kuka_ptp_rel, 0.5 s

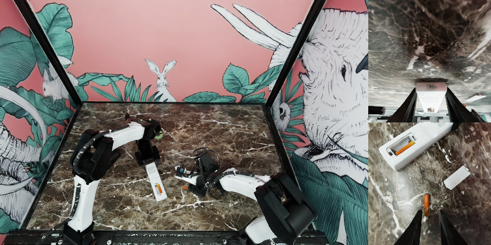R joints 35 85 35 -15 -17 -34, 215 -91 30, 16 47 -87, 96 -29 2, 29. L joints -28 126 92 -65 11 -51, 313 96 18, -24 -10 -97, 39 -92 0, 48. Camera -122 -56 882, 63 0 -77, 0 -100 1

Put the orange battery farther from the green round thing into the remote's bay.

R: PTP_REL {A1 -0.02, A2 -0.05, A3 -0.08, A4 0.24, A5 -0.11, A6 0.29}
R: GRIP(30.4)
L: PTP_REL {A1 0.09, A2 -0.17, A3 -0.28, A4 0.29, A5 0.19, A6 0.13}
L: GRIP(37.4)
